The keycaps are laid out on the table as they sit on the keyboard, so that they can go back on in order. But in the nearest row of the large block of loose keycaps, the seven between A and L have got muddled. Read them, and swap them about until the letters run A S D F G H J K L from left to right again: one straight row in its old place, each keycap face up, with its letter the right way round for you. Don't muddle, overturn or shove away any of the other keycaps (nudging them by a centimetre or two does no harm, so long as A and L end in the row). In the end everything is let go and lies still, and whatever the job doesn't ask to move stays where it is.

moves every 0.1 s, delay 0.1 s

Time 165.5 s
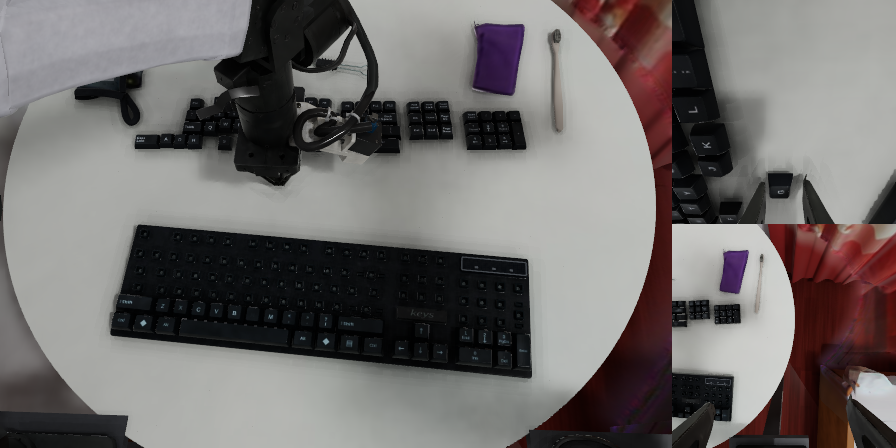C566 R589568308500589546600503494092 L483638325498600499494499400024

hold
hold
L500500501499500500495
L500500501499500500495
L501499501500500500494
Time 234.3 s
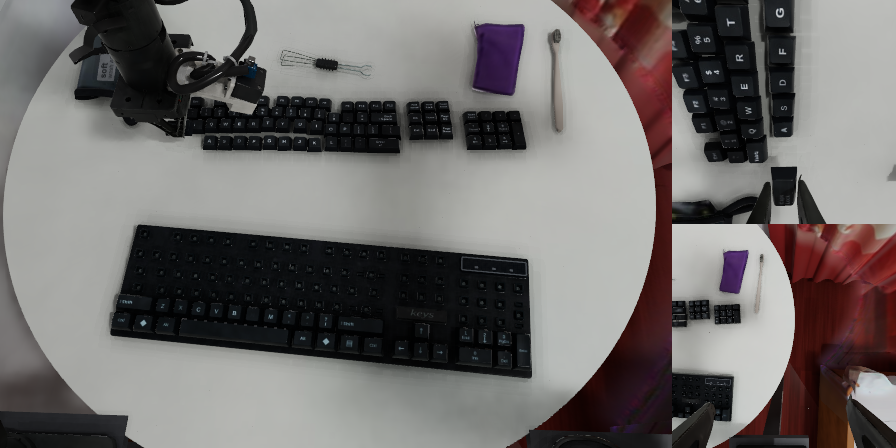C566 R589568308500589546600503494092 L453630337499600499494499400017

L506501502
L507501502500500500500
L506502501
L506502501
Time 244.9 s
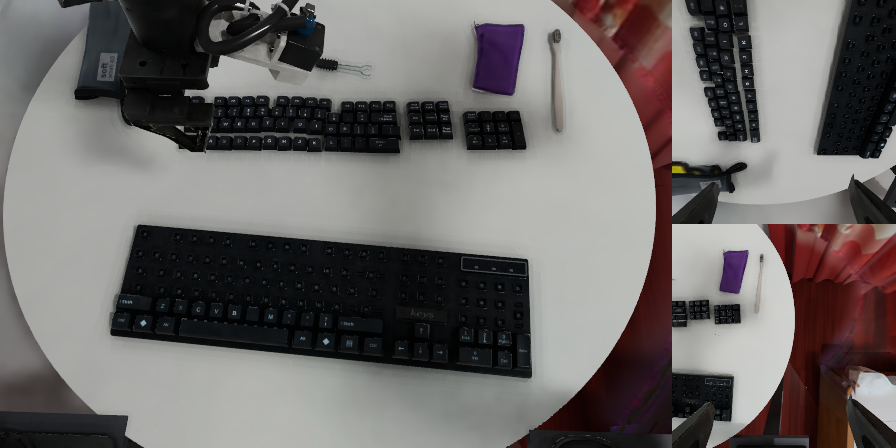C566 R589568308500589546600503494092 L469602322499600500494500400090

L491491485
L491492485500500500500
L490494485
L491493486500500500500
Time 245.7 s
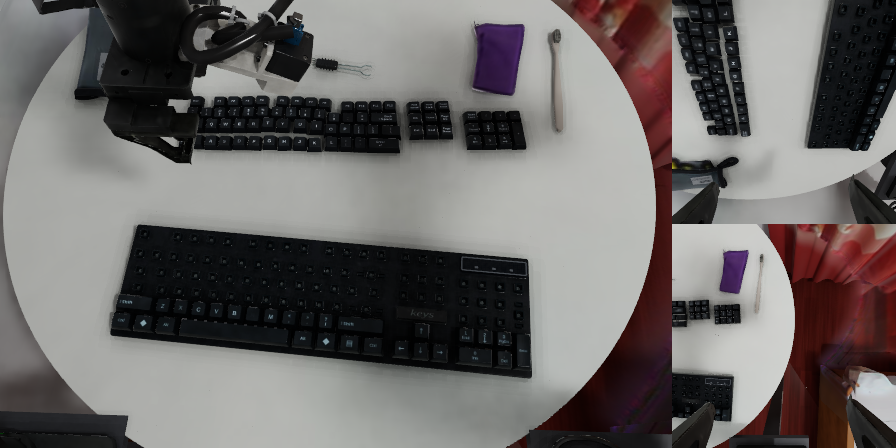C566 R589568308500589546600503494092 L467600319498600499494499400090

L495494492
L495494492
L496495494
L498497497
hold
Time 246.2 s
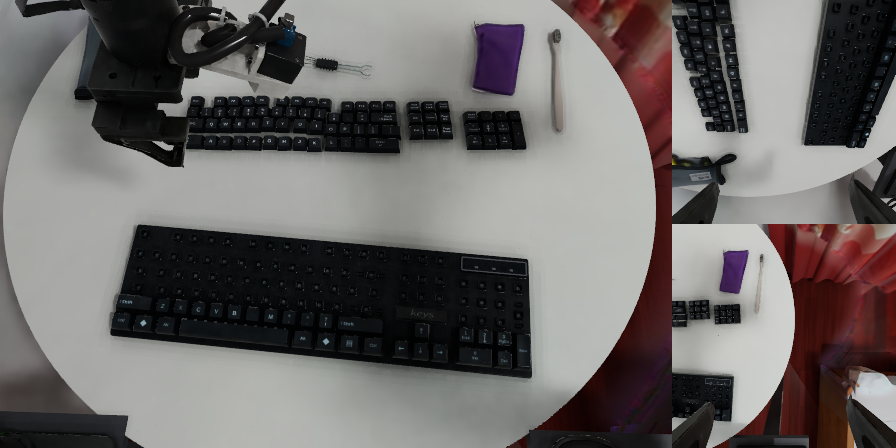C566 R589568308500589546600503494092 L466599317498600500494500400090

hold
hold
hold
hold
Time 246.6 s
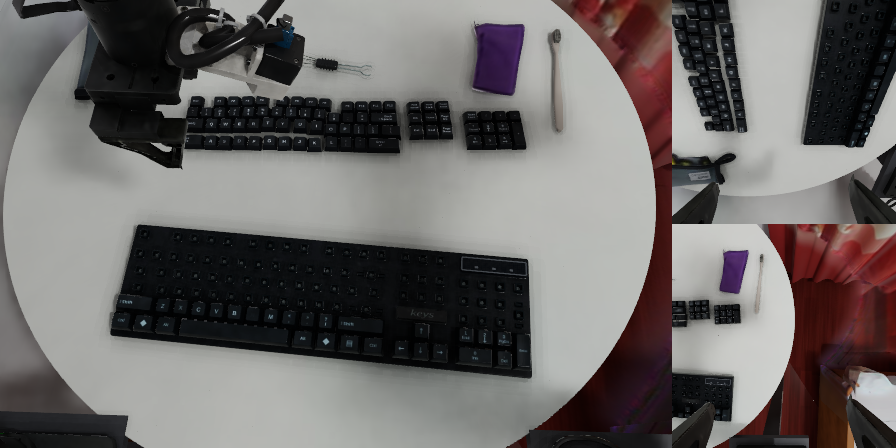C566 R589568308500589546600503494092 L466599316498600500494499400090

hold
hold
hold
hold
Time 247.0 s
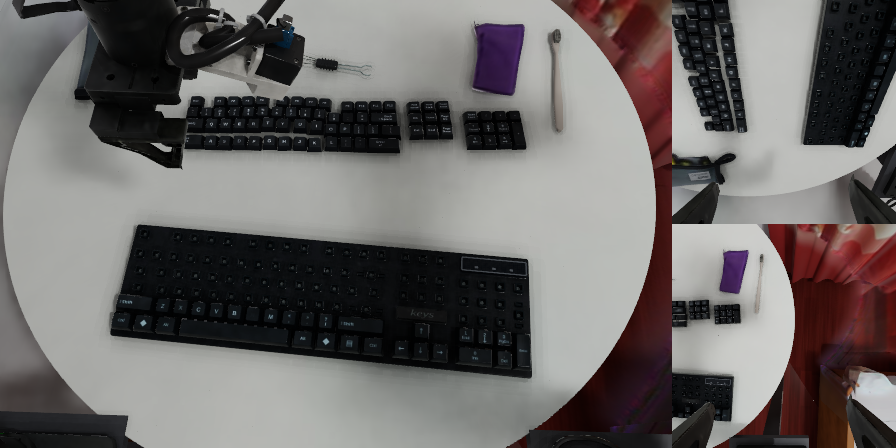C566 R589568308500589546600503494092 L466599316498600500494499400090

hold
hold
hold
hold
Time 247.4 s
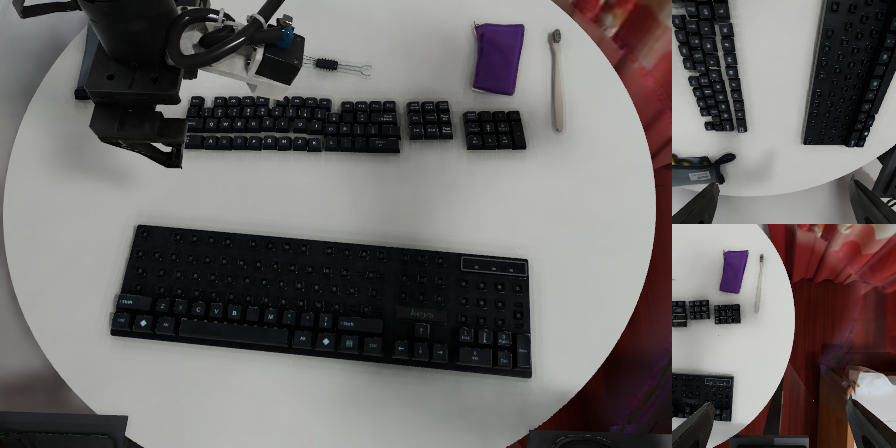C566 R589568308500589546600503494092 L466599316498600500494499400090

done
